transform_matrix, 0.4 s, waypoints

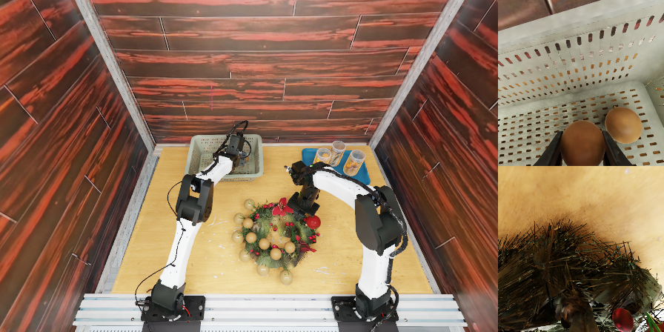R 296 -126 67, -18 15 -97, -61 -79 -1, 0. L 632 129 56, 73 1 -68, -15 -97 -17, 37. Camera -126 55 892, 64 1 -77, 0 -100 -1
right matrix: 0.775 -0.607 -0.177 0.296 -0.589 -0.795 0.148 -0.126 -0.230 -0.011 -0.973 0.067; gripper: 0.000
left matrix: 0.666 -0.149 0.731 0.632 -0.227 -0.974 0.008 0.129 0.711 -0.171 -0.682 0.056; gripper: 0.037

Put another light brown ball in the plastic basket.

right matrix: 0.777 -0.602 -0.186 0.297 -0.589 -0.799 0.123 -0.130 -0.223 0.013 -0.975 0.037; gripper: 0.001
left matrix: 0.644 -0.141 0.752 0.651 -0.230 -0.973 0.014 0.131 0.729 -0.182 -0.659 0.038; gripper: 0.032
